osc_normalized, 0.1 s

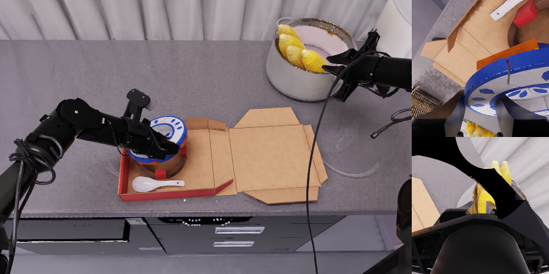R 499 -322 211, 71 45 -54, 70 -47 53, 17. L 313 71 154, 17 -69 -71, 70 59 -41, 35. Camera -8 -2 711, 52 -2 -85, -3 -100 0

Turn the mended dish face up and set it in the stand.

[-0.003, 0.004, -0.001, 0.000, 0.000, 0.000, 0.63, -0.018, 0.026, -0.038, 0.081, -0.085, -0.138, 1.00]
